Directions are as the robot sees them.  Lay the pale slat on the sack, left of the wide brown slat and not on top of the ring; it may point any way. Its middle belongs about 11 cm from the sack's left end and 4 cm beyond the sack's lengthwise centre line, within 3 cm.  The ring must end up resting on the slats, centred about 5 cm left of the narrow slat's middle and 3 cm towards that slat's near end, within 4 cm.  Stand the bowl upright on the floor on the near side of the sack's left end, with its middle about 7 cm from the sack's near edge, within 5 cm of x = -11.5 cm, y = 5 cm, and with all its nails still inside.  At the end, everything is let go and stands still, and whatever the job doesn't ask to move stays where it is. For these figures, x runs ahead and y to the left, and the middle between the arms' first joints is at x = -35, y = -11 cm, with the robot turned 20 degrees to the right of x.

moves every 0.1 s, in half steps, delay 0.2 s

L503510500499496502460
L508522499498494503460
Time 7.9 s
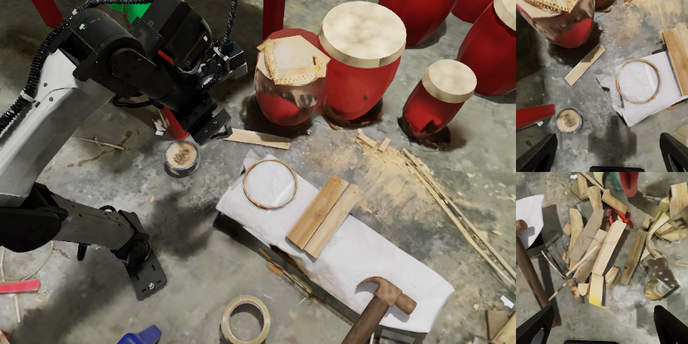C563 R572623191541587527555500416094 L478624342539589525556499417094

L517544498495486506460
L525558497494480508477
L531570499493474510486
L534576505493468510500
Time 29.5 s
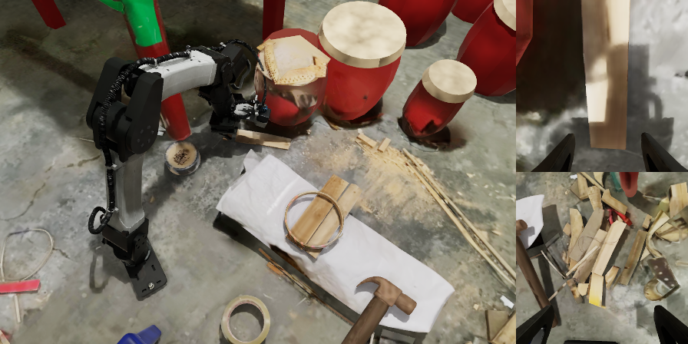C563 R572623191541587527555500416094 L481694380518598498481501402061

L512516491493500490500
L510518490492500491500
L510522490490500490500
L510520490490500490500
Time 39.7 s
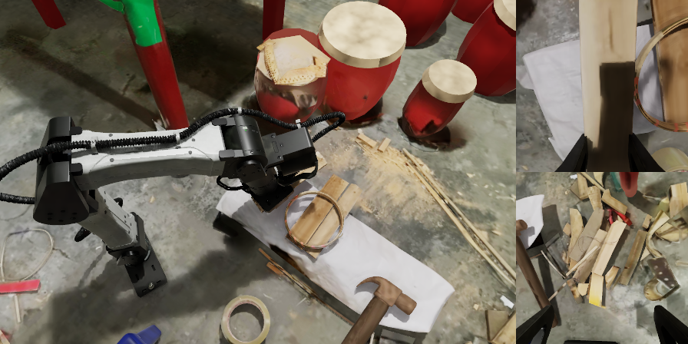C563 R572623191541587527555500416094 L504664320518597514562500422036

L500522500
L500538500
L497550500
L502550501
L508542503
L510532503
L510530503
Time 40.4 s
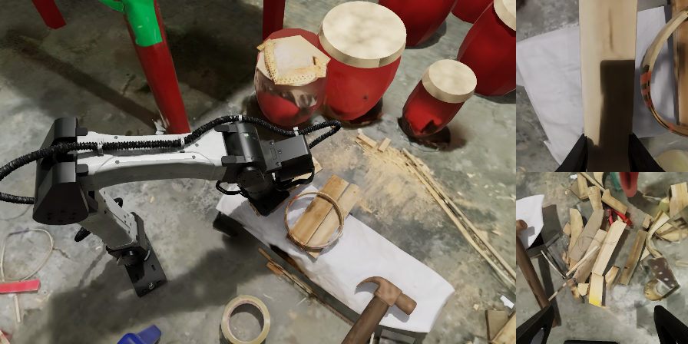C563 R572623191541587527555500416094 L502669319516598514562501422036

L509530502
L506534502
L504536501
L504532501
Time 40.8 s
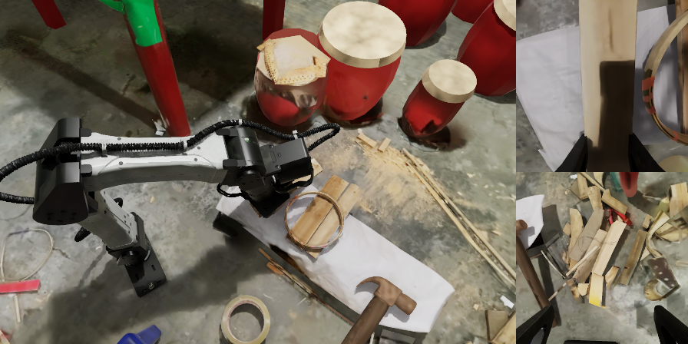C563 R572623191541587527555500416094 L503672319517597514562500422036

L506528502
L506526502
L504526501
L502526501
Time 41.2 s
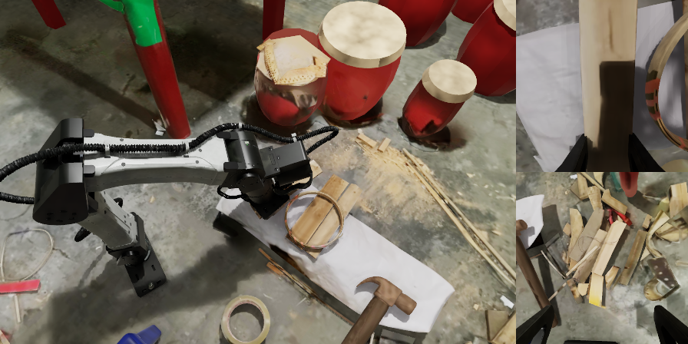C563 R572623191541587527555500416094 L503673320518597514562500422036

L502524501
L502522501
L502522501
L500522500
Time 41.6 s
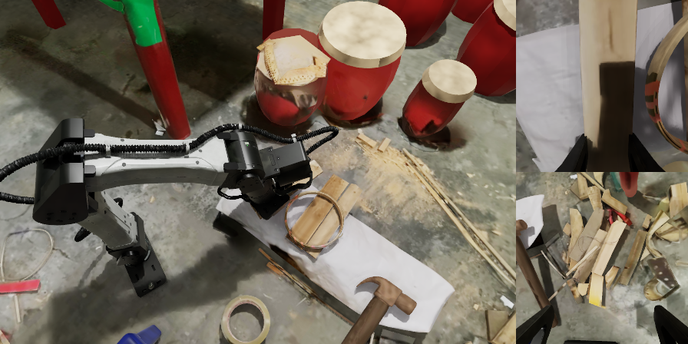C563 R572623191541587527555500416094 L503673320518597514562500422036

L500522500
L500522500
L500522500
L500522500
L502520501
L504514501
L504510501
L502510501
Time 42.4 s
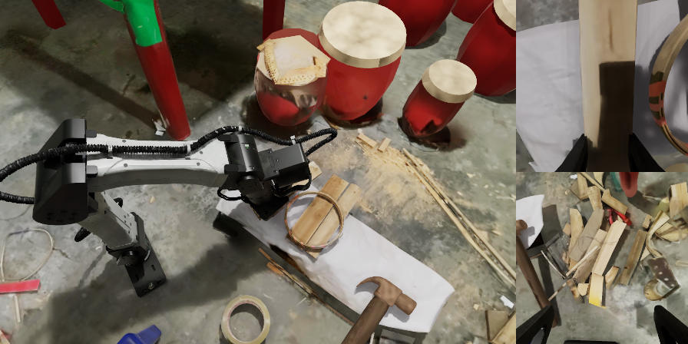C563 R572623191541587527555500416094 L503675320519597515562500422036

L500510500
L500510500
L500510500
L500510500
L500510500
L500510500
L500510500
L500510500
L500510500500500503514
L497508500500500503510
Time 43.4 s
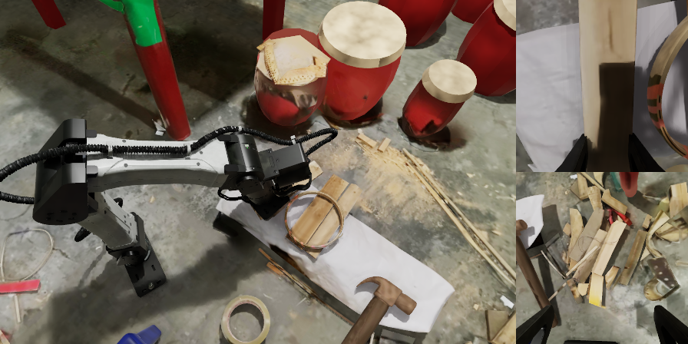C563 R572623191541587527555500416094 L504675320519597515562500422036

L497504500499500502509
L498504499
L498504499
L498504499
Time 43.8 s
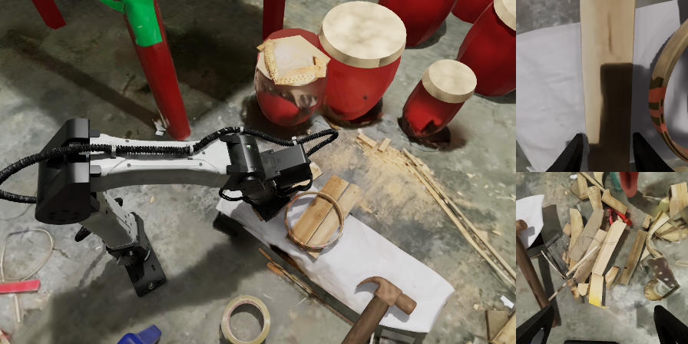C563 R572623191541587527555500416094 L504676320518597515562500422046

L497492500
L497480500
L498452499
L498424499
L475424516500494500500
L443442532502488501500
L423460539500484503500
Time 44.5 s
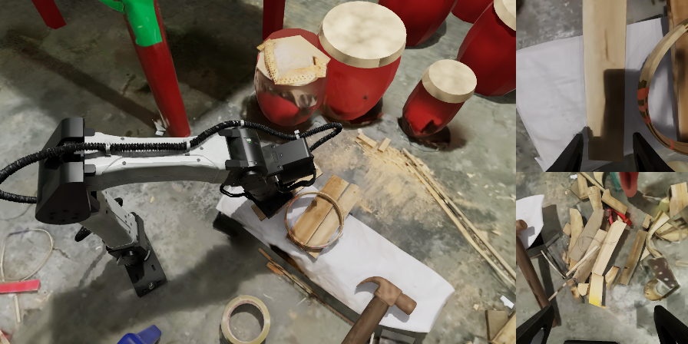C563 R572623191541587527555500416094 L507668320521596515562499422046

L411466551503480500500
L408476551503482500500
L412486549504484501500
L414490550504484501500
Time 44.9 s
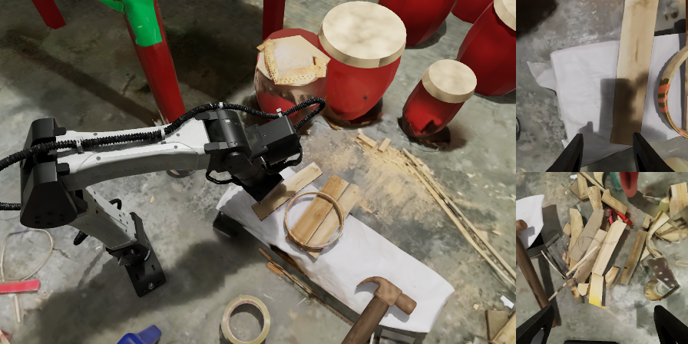C563 R572623191541587527555500416094 L497664328521596519571498429046

L416494551506484499500
L420494549504486498500
L425502549505484496500
L431508548506484495500
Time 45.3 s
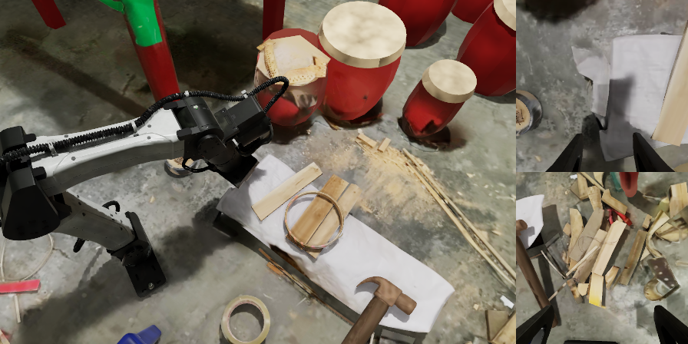C563 R572623191541587527555500416094 L483665336517596522579500439046

L436514544506484495500
L440518545508482493500
L446520547509480492500
L452520544507482490500
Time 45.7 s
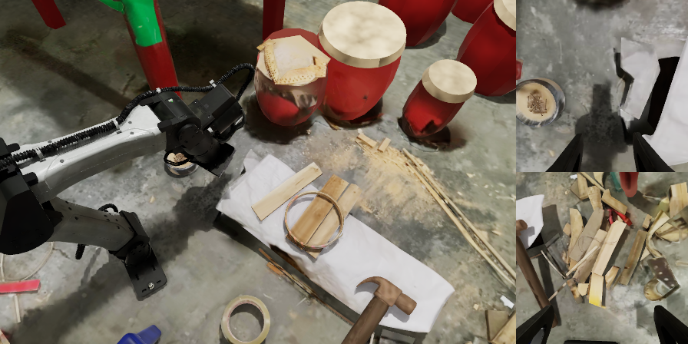C563 R572623191541587527555500416094 L471669343512596525586502449046

L458516541510484490500
L468510536510488490500
L477504530510490490500
L482500527510494490500
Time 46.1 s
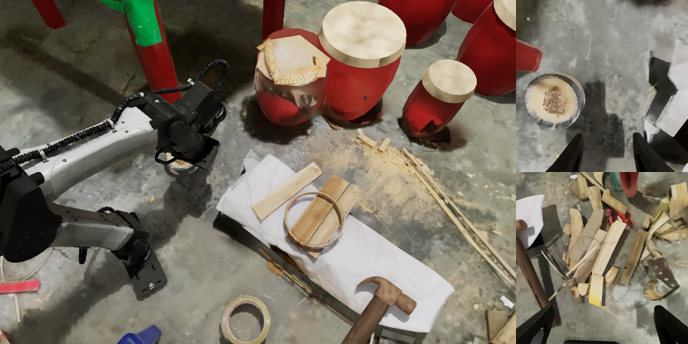C563 R572623191541587527555500416094 L462676349509596527592502461046

L486498522507496490500
L487496518507496490500
L489494517506496492500
L491494516506498492500
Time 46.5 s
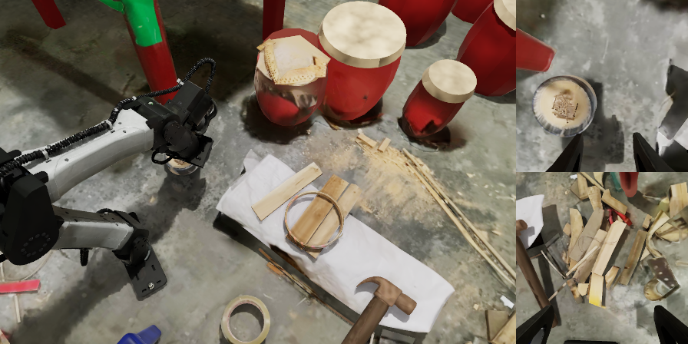C563 R572623191541587527555500416094 L459678352508595530594502466046

L492494514506498492500
L492496511505498494500
L493496510505500494500
L497494508505500494500
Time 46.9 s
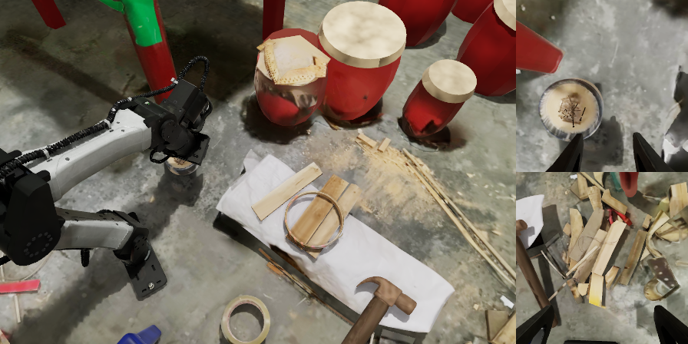C563 R572623191541587527555500416094 L457679354508595531595502469046

L498492506505502494500
L499490504505502494500
L500490503504502495500
L500488503502502494500
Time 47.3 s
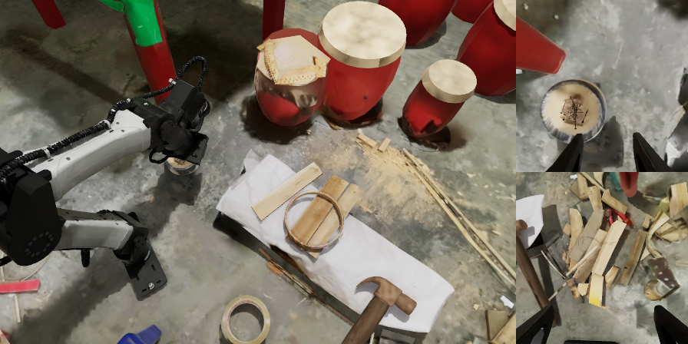C563 R572623191541587527555500416094 L456679354508595532595502470046

L500488503502502494500
L500488503502502494500
L500488503504502495500
L500488503504502495500
L500488503502502494500
L503488502502504494500
L503488502502504494500
L502488501502502494500
L498502503504502495479
L495514504504500495479
L495532504502500494489
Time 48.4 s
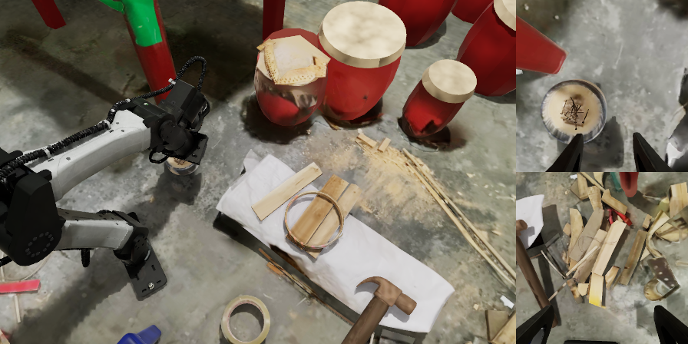C563 R572623191541587527555500416094 L456679355508595532595502470036

L498538506503500492500
L501536508505500494500
L504532511505502494500
L506516512505502494500
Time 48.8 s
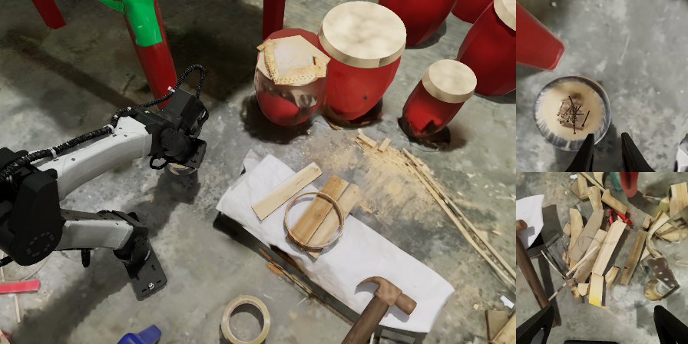C563 R572623191541587527555500416094 L455686353507595531596502471025

L508512513505502494500
L507512510503502492500
L505516506502502494500
L502518504
